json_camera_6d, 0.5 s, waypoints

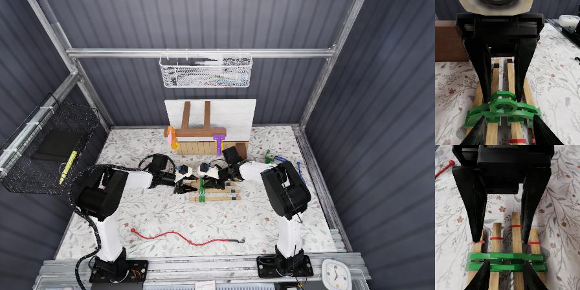R -58 171 924, -82 38 43, -2 -77 64, 34. L -101 175 918, 94 22 25, -1 77 -64, 48. Camera 891, 0 -64 -77
{"right": {"position": [-0.058, 0.171, 0.924], "rotation": [-0.573, -0.515, -0.638, -0.024, -0.767, 0.641], "gripper": 0.034}, "left": {"position": [-0.101, 0.175, 0.918], "rotation": [0.338, -0.602, -0.724, -0.011, 0.767, -0.642], "gripper": 0.048}}

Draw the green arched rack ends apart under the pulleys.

{"right": {"position": [-0.059, 0.170, 0.925], "rotation": [-0.573, -0.518, -0.635, -0.018, -0.767, 0.642], "gripper": 0.000}, "left": {"position": [-0.086, 0.173, 0.926], "rotation": [0.336, -0.601, -0.725, -0.002, 0.769, -0.639], "gripper": 0.048}}
